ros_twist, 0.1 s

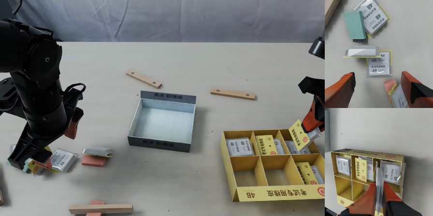R 330 -269 96, -2 40 -92, 4 -92 -40, 8. L 305 192 58, 9 11 -99, 93 -37 4, 66. Camera -11 -12 476, 71 2 -71, 2 -100 -1

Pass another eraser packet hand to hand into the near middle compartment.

right_twist: {linear: {x: -0.005, y: 0.008, z: -0.047}, angular: {x: 0.00, y: 0.00, z: 0.00}}
right_gripper: {position: 0.000}
left_twist: {linear: {x: 0.003, y: 0.005, z: -0.065}, angular: {x: 0.05, y: 0.08, z: -0.01}}
left_gripper: {position: 0.066}
